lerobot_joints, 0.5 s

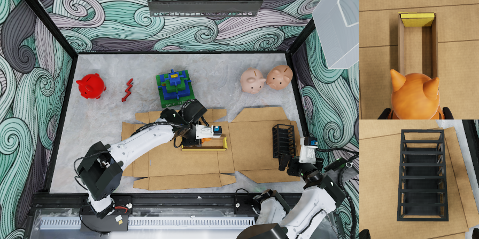R joints -56 49 31 -46 -27 -43, 175 -428 108, 61 -7 -79, -12 -99 0, 95. L joints -49 113 88 -45 16 38, 251 -65 99, 0 -43 -90, -100 0 1, 46. Camera 39 10 893, 35 0 -94, 0 -100 0
{"right_j1.pos": -56.1, "right_j2.pos": 49.1, "right_j3.pos": 30.8, "right_j4.pos": -45.6, "right_j5.pos": -27.2, "right_j6.pos": -43.2, "right_grip.pos": 97, "left_j1.pos": -48.8, "left_j2.pos": 112.8, "left_j3.pos": 87.7, "left_j4.pos": -45.4, "left_j5.pos": 16.3, "left_j6.pos": 37.6, "left_grip.pos": 47}

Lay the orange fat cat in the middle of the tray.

{"right_j1.pos": -56.1, "right_j2.pos": 49.1, "right_j3.pos": 30.8, "right_j4.pos": -45.6, "right_j5.pos": -27.2, "right_j6.pos": -43.2, "right_grip.pos": 98, "left_j1.pos": -51.2, "left_j2.pos": 119.5, "left_j3.pos": 94.8, "left_j4.pos": -52.8, "left_j5.pos": 9.6, "left_j6.pos": 36.5, "left_grip.pos": 0}
